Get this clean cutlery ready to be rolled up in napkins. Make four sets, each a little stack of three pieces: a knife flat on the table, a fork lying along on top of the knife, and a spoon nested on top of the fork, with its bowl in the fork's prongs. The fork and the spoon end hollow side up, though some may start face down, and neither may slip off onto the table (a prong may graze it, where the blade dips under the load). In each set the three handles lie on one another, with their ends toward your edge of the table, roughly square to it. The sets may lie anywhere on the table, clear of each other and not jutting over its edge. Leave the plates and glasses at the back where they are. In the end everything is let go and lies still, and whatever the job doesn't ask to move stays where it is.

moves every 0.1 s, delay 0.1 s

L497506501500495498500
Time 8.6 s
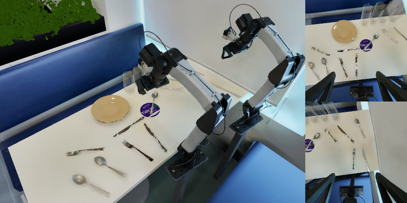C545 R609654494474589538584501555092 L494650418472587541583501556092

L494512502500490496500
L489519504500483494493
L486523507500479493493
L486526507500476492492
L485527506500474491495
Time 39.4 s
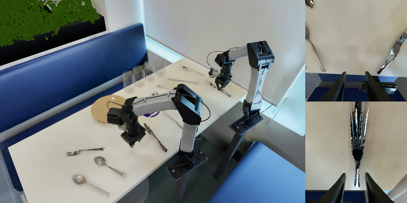C545 R619723503503600494576502565045 L477710381503600499569498573044

R481456516505494502500 L471494479499496502500
R481462516506494502500 L474495481499496502500
R472475518506491503500 L474495478499495502500
R466484516504488502500 L471494475499495502500
R458489519503486502500 L465494471499493502500
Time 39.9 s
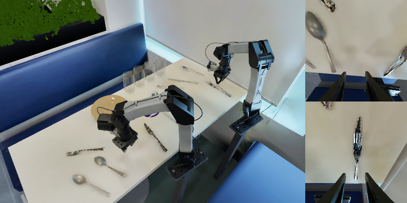C545 R613713509501600499572499570045 L467709374502600499564499577044

R456494517502485502500 L464495470499493501500
R457496516502485502500 L465495470499493501500
R456495517502485502500 L465495470499493502500
R456494517502484502500 L465495470499493502500
R455495517502484502500 L465495469499493501500
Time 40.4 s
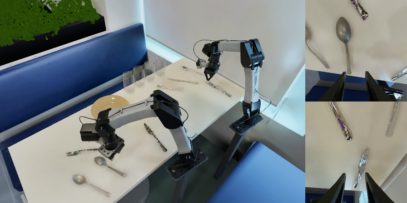C545 R596713517500600502559498581045 L453709364502600500556499583044

R456495516501484502500 L465496469499493501500
R455495516501484502500 L466496469499492501500
R455495515502484502500 L466496469499492501500
R454495515502484502500 L466496468499492502500
R455495514502484502500 L466498468499492502500
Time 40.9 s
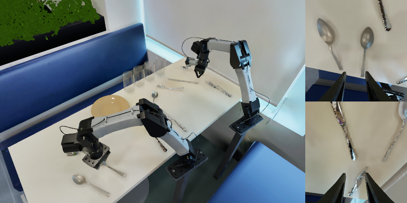C545 R580712525499600504543497590045 L438709353502600500548499588044

R455497515502484502500 L467499468499491501500
R459506511500485501505 L472509471499492501500
R461515508499486501505 L478519473499492501500
R474513502498489500500 L489516481499494500500
R482516496497492500500 L495517485499495500500
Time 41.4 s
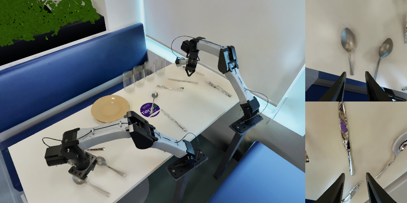C545 R566717531499600504529497596050 L429714344503600500542498591044

R487515494497494500500 L496516488499496502500
R488516494497495500500 L499519489499496501500
R488515493497495500500 L505518490499496499500
R488513494498496501500 L503515491499496499500
R489509496499497502500 L503512492499496499500
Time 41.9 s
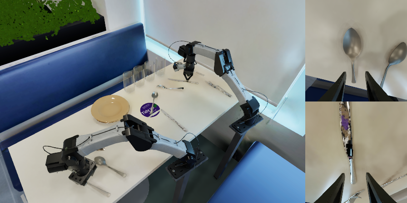C545 R565724530502600500526500597050 L428721343501600500541500591044

R490508496500497502500 L502511492499496500500
R492511494498497501500 L503512493499497499500
R494513491497497500500 L503511493499497499500
R494513491497497500500 L502510492499497499500
R494515491497497500500 L503511492499497499500
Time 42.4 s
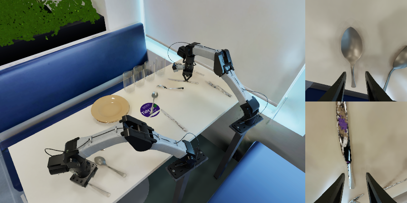C545 R564726531500600502526498597050 L428724343500600500541500591044

R495513490497497500500 L503510493499497499500
R495510490497497500500 L504508493500497498500
R495507490497497500500 L503505492500497498500
R494504492498497500500 L502505492499497499500
R494504492498497500500 L502504493499497499500
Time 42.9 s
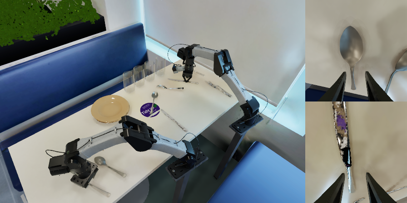C545 R564728531500600501526499597050 L428725342501600500541500591044

R494504492498497500500 L502504493499497499500
R495504492498497500500 L502504494499497499500
R497504494 L501503495
R499503497 L500502497
hold
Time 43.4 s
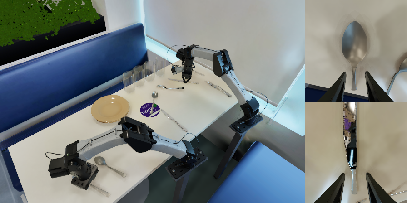C545 R562729529500600500523500597050 L428727341502600500538500592044

hold
L499498500
hold
hold
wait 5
L499498500500500501460
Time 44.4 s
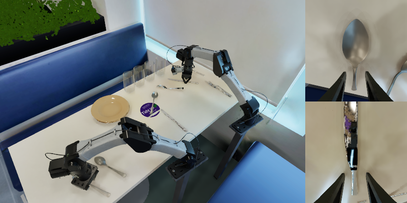C545 R562729529500600500523500597050 L428727341502600499538500593044

L499499501500500501460
L499499501500500501480
L499499501500501500494
R500499501500500500460 L500499501500501500494
R500499501500500500460 L499499501500501500494
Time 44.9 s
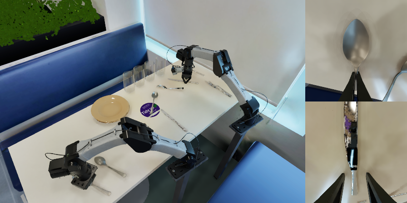C545 R562729529500600499523501597027 L428727341502600499538500593006

R500499502501501501474 L500486501
R499499503501501501486 L499474500
R500499502501500500486 L498461499500502501494
R500499502501500500486 L497456498500503503494
R500487502 L507462506500505503494
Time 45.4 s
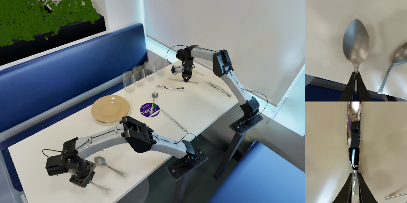C545 R562729528500600499523501597015 L429718341503600499538500592006

R500474502 L516468513500506503494
R501461497 L527474522500507502494
R502455495503499502490 L529478527500507502494
R504460482502502502490 L529484531500507502494
R504456473504505503490 L531489531500506502494
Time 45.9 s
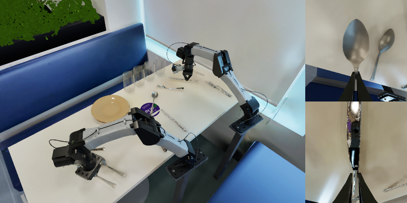C545 R565724525503600495523504597015 L438712347503600499543500590006

R502459463505509503490 L532490530500505502494
R500466459505512503490 L533489530500504502494
R501477456503515502490 L532489530500504502494
R504483456502517502490 L531490529500503502494
R505485457502518502490 L531492529500503501494
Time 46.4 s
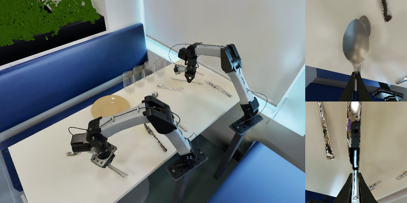C545 R566719509502600497534502594015 L452711359503600499550500587006

R504483457503518502490 L532493528500503501494
R503482457503518503490 L532493528500503502494
R503483457503518503490 L532494528500503502494
R504484457503518503490 L532494528
R504486457503519503490 L532495528500502501494
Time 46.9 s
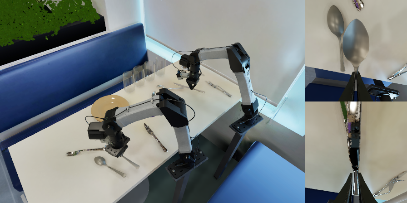C545 R567718492503600497551501586015 L465710370502600498555500584006

R504487457503519503490 L533495527500502501494
R505487458502519503490 L532496527500502501494
R505488458502519503490 L532496526500502502494
R505489458502519503490 L532497526500501502494
R504494458502518503490 L533497526500501501494
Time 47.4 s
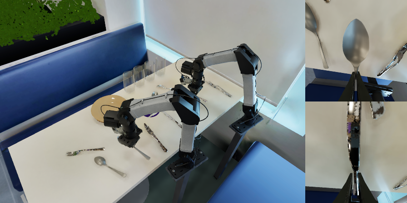C545 R569718474503600498567500574015 L478709381502600498560500580006

R503499460502517503490 L532497525500501501494
R503498474502513503490 L522498516
R503504484501509502490 L520501513500500500494
R501509492502506503490 L520503512
R502512491501503502490 L521504514500502500494
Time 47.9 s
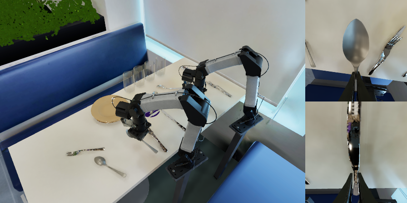C545 R568722464501600499576500565015 L487709389502600498562501578006

R503509491 L515502511
R504508493 L511504508500501501494
R503509495 L508507506500502501494
R505510495 L508508505
R505510495 L508507504500502500494
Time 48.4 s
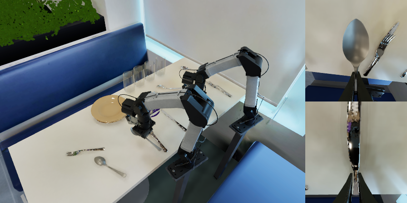C545 R567725463499600500576501565015 L490711393501600498564501577006

R505509495 L508507504500502500494
R505509495 L507507504500503500494
R505509495 L508508504499503499494
R505507494 L507506502
R505504494 L506505501
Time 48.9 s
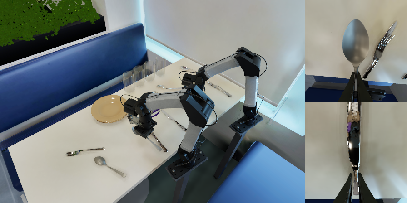C545 R568728463499600500576501565015 L491713395500600498567501575006

R505502495 L505504499
R505502496 L505504499
R505502496 L505504499
R505502496 L505504499
R503501497 L504503499
R501499499 L503502500
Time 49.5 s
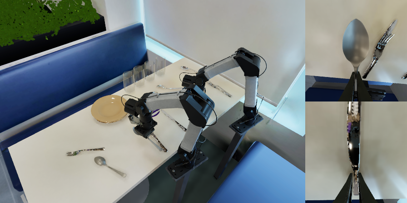C545 R569729462501600499577500564015 L492714395501600498567501574006

L502501500
hold
hold
hold
hold
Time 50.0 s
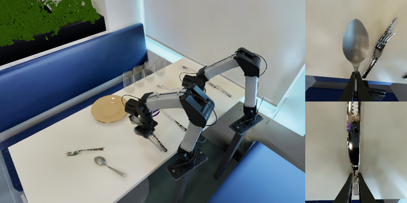C545 R569729462500600499577500564015 L493714395501600498567501574006

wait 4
L506504507500505500494
L512508514500510500494
L516510518500513500494
L516509517500513500494
L511506511500509500494
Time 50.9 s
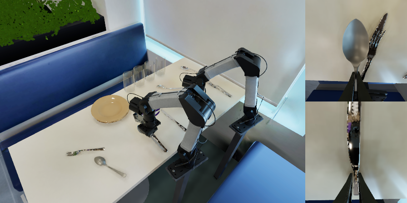C545 R569729462500600499577500564015 L497717400501600498576501565006

L510506508500507500494
L508507507501507501494
L509507506500507500494
L507505505500506500494
L506503505500505501494
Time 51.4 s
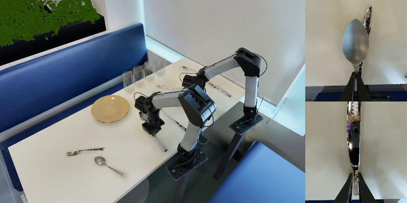C545 R569729462500600499577500564015 L502720403501600497581501559006

L505504504500505501494
L503502503500504500494
L501503500
L501505499
L501505499
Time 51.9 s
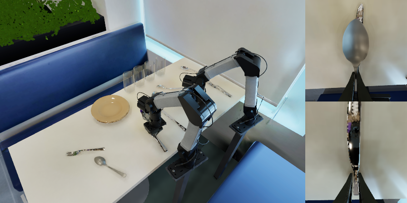C545 R569729462500600499577500564015 L503722404500600498583501556006

L501502499
hold
hold
hold
L500500500501502500539
L500500500501501500539
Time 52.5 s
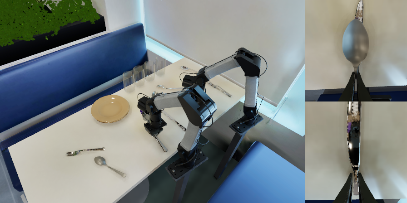C545 R569729462500600499577500564015 L504723404500600498583501555021

L500500500500501500523
hold
hold
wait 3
L499484501
L500470500
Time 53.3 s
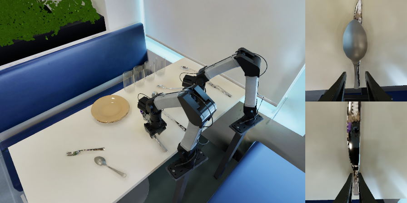C545 R569729462500600499577500564015 L504723403501600497584501554044

L487459501501496502500
L474456504504493505500
L476469503503493504500
L471482498503490504500
L466490494502488503500
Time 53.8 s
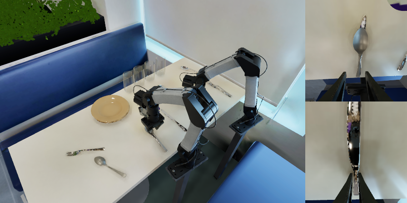C545 R569729462500600499577500564015 L499710404500600498580501560044

L459494491501485503500
L457496491501485502500
R499499500501500500518 L455496491501484503500
R499500500501500500518 L453496492502484504500
R499500500500500500514 L453496492501483504500
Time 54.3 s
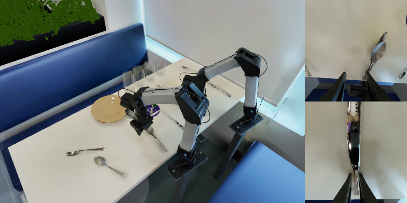C545 R569729462500600499577501564031 L483710400498600499567502574044

L454496491501482504500
R500486499 L454497491501482504500
R500471499 L454497490501482504500
R495472502 L467497493501486503500
R485466509503498506500 L470497493501487503500
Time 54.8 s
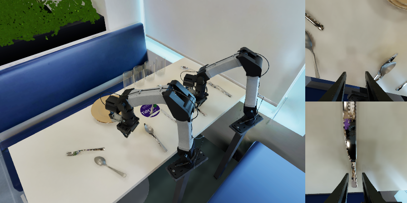C545 R570723461502600499577500564031 L467710397496600499551503586044

R487465511502497505500 L469497494501487503500
R487464513503496505500 L467497493501487503500
R480471522505491509500 L463498491501485503500
R477481531506488511500 L459498489501483503500
R477490538507485511505 L455498487501481503500
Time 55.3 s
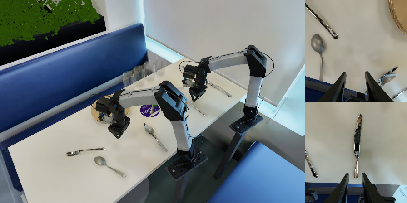C545 R565712466495600502572503569031 L455709396492600500539503592044

R473495541508483512505 L456499486501481503500
R473499540508481511500 L457499486501481502500
R474503539507481509500 L458499486500481502500
R474507538506480508500 L457500486500480502500
R473507538506480509500 L457500486501480502500
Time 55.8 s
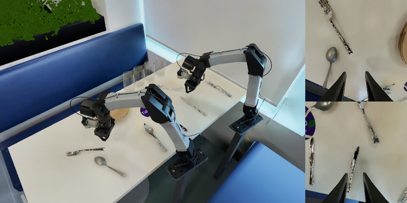C545 R555709482476596512557504582036 L437709392488599500519502598044

R473507538506480509505 L457500485501480502500
R473506537506480509505 L457500484501479502500
R473507537506480510500 L457501484501479502500
R473508537506480510500 L457503484501479503500
R478518533505483509500 L464514483500482502500
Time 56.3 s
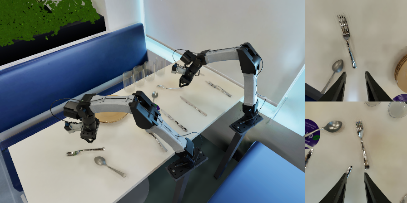C545 R545708497459590515537502593040 L419709389486599499496500600044

R482528529504485507500 L471524482500484501500
R490527517501489503500 L484521485499488500500
R496530510499494501500 L493523486499491499500
R498528508499497501500 L494520488499494501500
R501532507 L498524488499495499500
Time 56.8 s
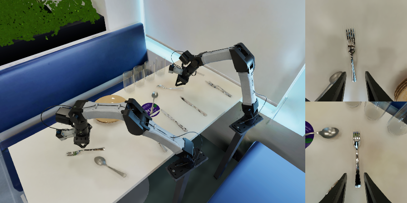C545 R540713505450585515526498596040 L411717387483598498485500599044

R507537503496499498500 L502521487499495498500
R508539500496499497500 L501518489499496499500
R508536498496500497500 L502517490499496498500
R507533498496500497500 L501513491499496499500
R507533498495500497500 L500512491499496500500
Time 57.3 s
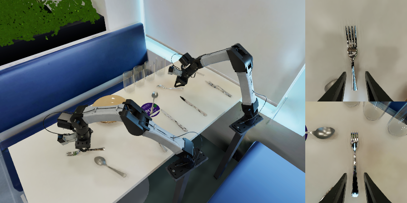C545 R540719506450585516526497597040 L412723386484599498484500599044

R506533498496500497500 L501513491499497499500
R507533498496500497500 L501512491499497499500
R507532498495500497500 L500510492499497499500
R507529498495500497500 L501509491499497499500
R507526498496500497500 L501508491499497499500
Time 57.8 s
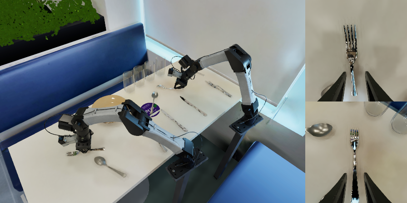C545 R540723506450585515526498597040 L412726386483599498484500599044

R507523498496500497500 L501507491499497498500
R507523498496500497500 L501505491499497499500
R507522498496500497500 L500505492499497499500
R507522498496500497500 L501505491499497499500
R507519498497500498500 L500505493499497499500
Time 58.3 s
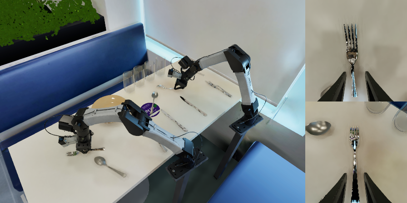C545 R540725506451586514526499597040 L412726385484599497483500599044

R504511499 L501505495
R501504499 L501505498
L501504500
L501503500
hold
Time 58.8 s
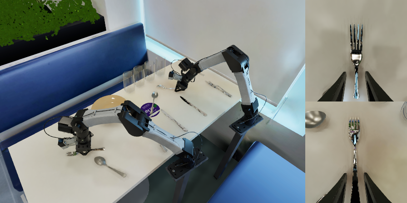C545 R541728505452587513526500597040 L412728383484599496481501598044

hold
hold
hold
L500500501500500500460
L500500501500500500460
L500500501500500500480
